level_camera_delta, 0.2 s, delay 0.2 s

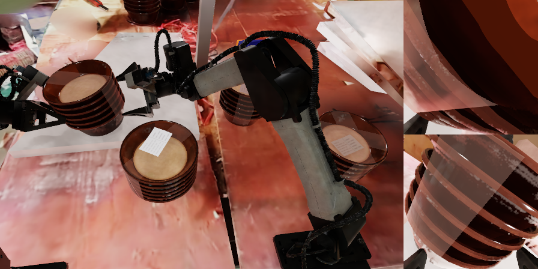R -185 445 477, -95 19 -23, -30 -53 80, 94. L -318 457 399, 94 31 15, 33 -68 -66, 94. Camera 554, 5 78 62, 100 -7 0

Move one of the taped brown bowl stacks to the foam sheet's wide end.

R511522515494505493500 L490500506508501501500
